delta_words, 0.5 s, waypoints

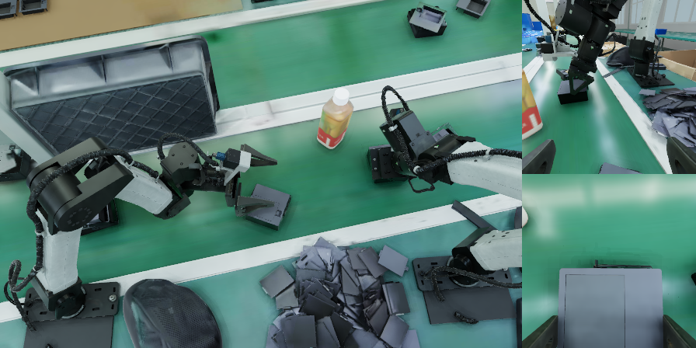R 289 839 431, -1 88 48, 99 -4 11, 81. L 4 764 343, 100 1 -8, -8 -1 -100, 93. Camera 884, -2 90 43, 100 2 0

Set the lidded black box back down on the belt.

R left 8 down 4 away 5 tipaway 1 ccw 1 tipleft 2 close 12 L tipaway 0 open 1
